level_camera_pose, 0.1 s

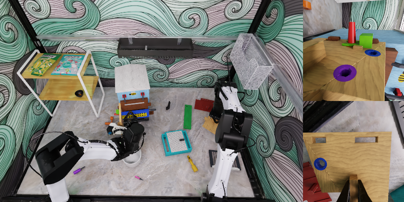R 355 792 529, 14 99 -7, -56 2 -83, 12. L -108 724 509, -13 19 97, -3 -98 19, 49. Camera 885, 0 76 65, 100 0 0
R589698382514599493444502417012 L473681377487519597497402519049

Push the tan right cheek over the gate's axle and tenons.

R581696390503599517450516415000 L473681377487519597497402519005
